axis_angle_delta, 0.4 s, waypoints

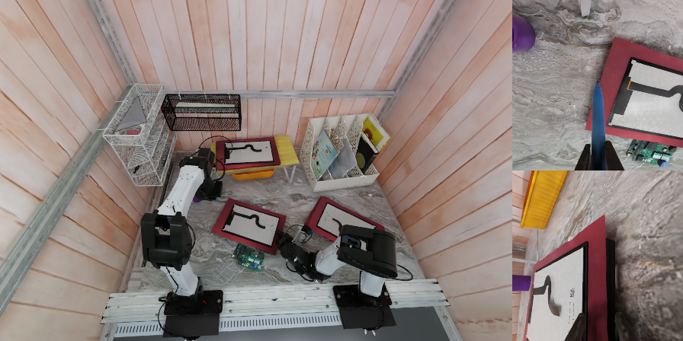R 237 -29 21, 83 30 -47, -23 -58 -78, 25. L 343 248 160, 11 -9 -99, -8 -99 8, 11. Camera -104 103 896, 62 -4 -78, -4 -100 2

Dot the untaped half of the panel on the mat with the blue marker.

right rotation: -0.28 0.16 -0.95 0.1; gripper: 2.6
left position: 6.7 11.1 0.3; rotation: -0.48 -0.50 0.72 2.9; gripper: 0.7
